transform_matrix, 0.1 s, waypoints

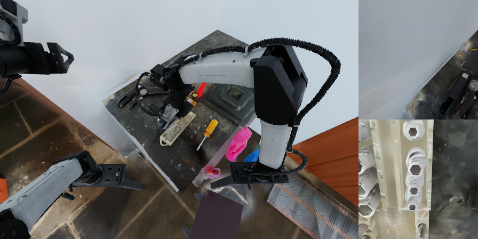R 231 -4 58, -1 0 -100, 63 78 0, 21. L 268 347 320, 84 -1 -54, -3 -100 -1, 94. Camera -78 2 565, 50 -2 -87, -2 -100 1
right matrix: -0.777 0.629 -0.007 0.231 0.629 0.777 -0.001 -0.004 0.005 -0.005 -1.000 0.058; gripper: 0.021
left matrix: 0.542 -0.026 0.840 0.268 -0.025 -1.000 -0.014 0.347 0.840 -0.014 -0.543 0.320; gripper: 0.094

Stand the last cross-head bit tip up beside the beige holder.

right matrix: -0.782 0.623 -0.010 0.234 0.623 0.782 -0.003 -0.007 0.006 -0.009 -1.000 0.048; gripper: 0.022
left matrix: 0.541 -0.026 0.840 0.268 -0.026 -1.000 -0.014 0.347 0.840 -0.014 -0.542 0.320
